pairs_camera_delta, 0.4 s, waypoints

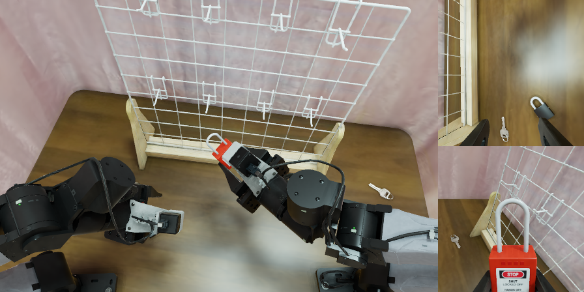R 24 22 567, -65 -53 54, 66 -75 6, 41. L -127 125 607, 48 13 87, -12 99 -7, 52. Camera 720, 0 -52 -85

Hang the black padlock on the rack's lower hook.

R: position x=+28 y=-20 z=-4 rotation rx=-0.4 ry=-5.7 rz=+25.5 grip=-10 | L: position x=-20 y=+20 z=+36 rotation rx=-14.8 ry=-12.2 rz=-18.8 grip=+1
